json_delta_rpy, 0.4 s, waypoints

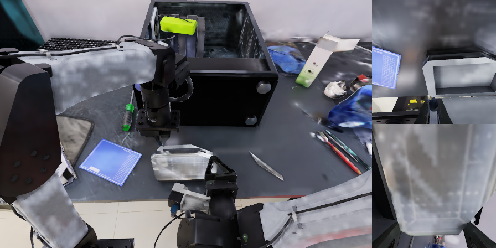R 170 -69 85, 97 7 -24, 24 0 97, 79. L 249 62 105, -8 0 -100, -6 -100 1, 11. Camera -67 10 564, 63 -3 -77, -3 -100 1

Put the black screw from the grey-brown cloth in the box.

{"right": {"position": {"x": -0.1, "y": 0.0, "z": -0.2}, "grip": 0.76}, "left": {"position": {"x": -1.3, "y": -51.1, "z": -26.1}, "rotation": {"roll": 0.7, "pitch": 2.5, "yaw": 1.6}, "grip": 0.07}}
